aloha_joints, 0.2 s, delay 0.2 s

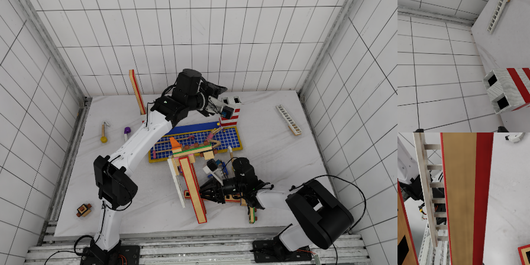R joints 33 87 24 38 -60 17, 185 -13 111, -9 97 -22, 78 -7 -63, 15. L joints -37 123 128 -32 18 86, 461 -105 312, 50 -76 -42, -41 22 -88, 52. Camera -99 -2 933, 55 -2 -83, -4 -100 0
[-0.638, 2.144, 2.242, -0.554, 0.309, 1.496, 0.56, 0.571, 1.523, 0.411, 0.660, -1.048, 0.295, 0.16]

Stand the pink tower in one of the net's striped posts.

[-0.512, 2.271, 2.205, -0.337, 0.568, 1.411, 0.57, 0.561, 1.476, 0.432, 0.599, -1.045, 0.286, 0.00]
